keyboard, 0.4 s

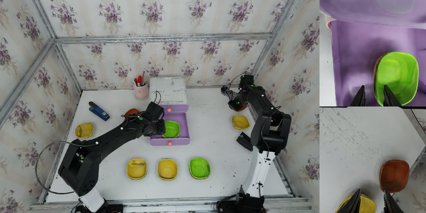R 430 780 658, 5 90 44, 72 -33 61, 39. L -1 743 467, 31 84 43, 94 -34 -2, 30. Camera 877, 0 77 64, 100 0 0

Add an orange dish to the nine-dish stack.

R> d6 f1 w12 e1 L> x1
